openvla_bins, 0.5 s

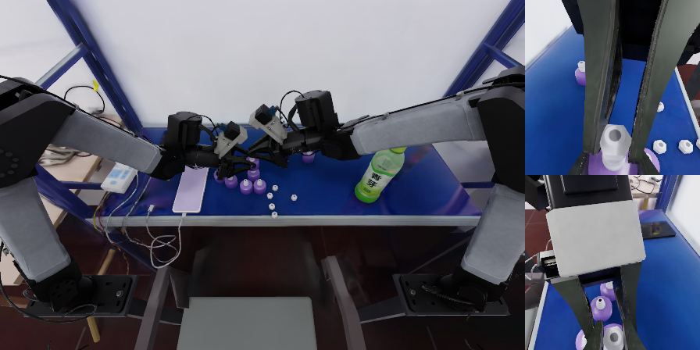R -25 -61 571, -91 15 39, 12 -80 59, 16. L -32 -37 603, 94 8 34, 14 79 -60, 32. Camera 550, -1 -60 -80

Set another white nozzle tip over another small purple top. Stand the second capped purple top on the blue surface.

128 132 134 128 128 128 28 128 128 128 128 128 128 75
